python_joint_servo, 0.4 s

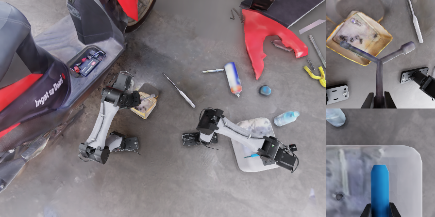R joints -123 78 80 -70 -16 -37, -119 -507 223, 6 -44 -90, -99 -12 0, 22. L joints -24 67 76 -83 19 -32, 175 96 233, 9 -39 -91, 7 -91 40, 14. Camera -164 -5 1298, 27 -2 -96, -8 -100 0
right.servo_j([-2.147, 1.370, 1.395, -1.223, -0.278, -0.646])
right.gripper.move(0.022)
left.servo_j([-0.426, 1.166, 1.324, -1.452, 0.335, -0.553])
left.gripper.move(0.014)

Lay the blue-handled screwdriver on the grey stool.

right.servo_j([-2.149, 1.373, 1.396, -1.217, -0.293, -0.648])
right.gripper.move(0.000)
left.gripper.move(0.000)
